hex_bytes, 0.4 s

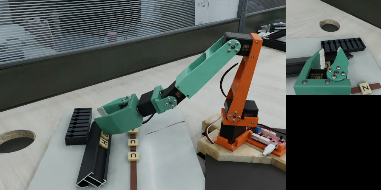R -68 238 418, -87 46 16, 14 -10 99, 21. Camera 298, 0 42 91, 100 1 0

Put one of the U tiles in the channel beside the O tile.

8F37ED75785468166BBFB
